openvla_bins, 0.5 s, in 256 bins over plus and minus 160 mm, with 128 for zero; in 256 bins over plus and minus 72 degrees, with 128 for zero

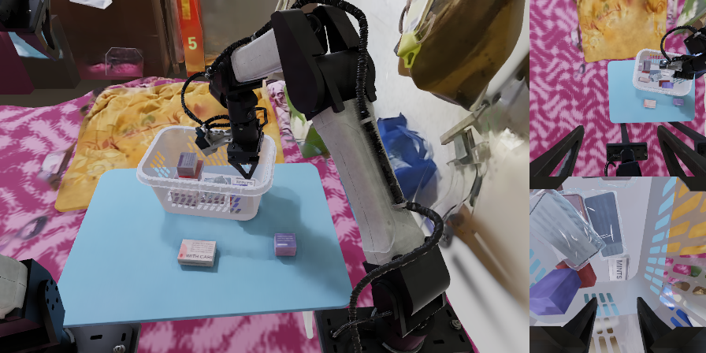R -37 -23 764, 6 72 69, 13 -69 71, 53. L -324 -162 410, -6 37 93, 100 -2 7, 94. Camera 576, 5 -74 -67

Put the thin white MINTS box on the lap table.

127 149 143 128 128 127 147 128 128 128 128 128 128 254
